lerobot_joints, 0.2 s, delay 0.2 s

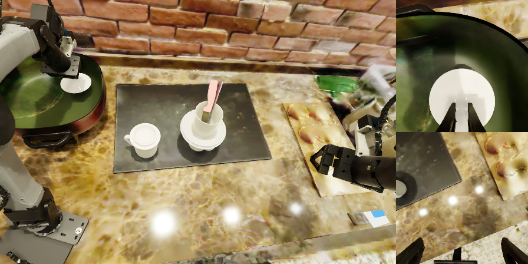R joints -12 78 98 -83 -6 -10, 281 -348 306, 47 2 -88, 1 -100 -2, 93. L joints 19 108 92 -52 2 3, 421 444 139, 36 9 -93, 26 -97 1, 16. Camera 2 -4 710, 53 -2 -85, 25 -95 18
{"right_j1.pos": -11.7, "right_j2.pos": 77.5, "right_j3.pos": 98.2, "right_j4.pos": -83.4, "right_j5.pos": -6.3, "right_j6.pos": -10.2, "right_grip.pos": 100, "left_j1.pos": 18.6, "left_j2.pos": 107.5, "left_j3.pos": 91.5, "left_j4.pos": -52.0, "left_j5.pos": 1.8, "left_j6.pos": 2.9, "left_grip.pos": 17}

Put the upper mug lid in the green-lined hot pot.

{"right_j1.pos": -11.7, "right_j2.pos": 77.5, "right_j3.pos": 98.2, "right_j4.pos": -83.4, "right_j5.pos": -6.3, "right_j6.pos": -10.2, "right_grip.pos": 100, "left_j1.pos": 19.0, "left_j2.pos": 108.5, "left_j3.pos": 88.0, "left_j4.pos": -45.5, "left_j5.pos": 0.7, "left_j6.pos": 0.8, "left_grip.pos": 0}
